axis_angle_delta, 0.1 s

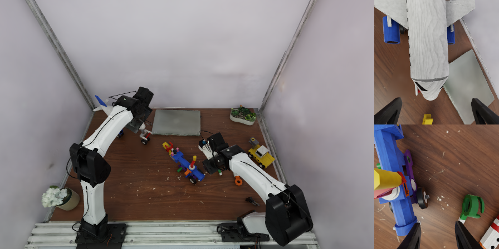R 266 -168 109, 29 22 -93, 56 -83 -2, 44. L 462 179 215, 48 22 -85, 80 -51 32, 93. Camera -120 -53 896, 63 -1 -78, -1 -100 1

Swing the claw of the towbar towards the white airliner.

right position: 1.7 -2.9 0.0; rotation: -0.40 0.48 -0.78 8.5; gripper: 4.5
left position: -2.0 -4.1 -2.6; rotation: -0.31 0.90 -0.32 9.7; gripper: 9.3
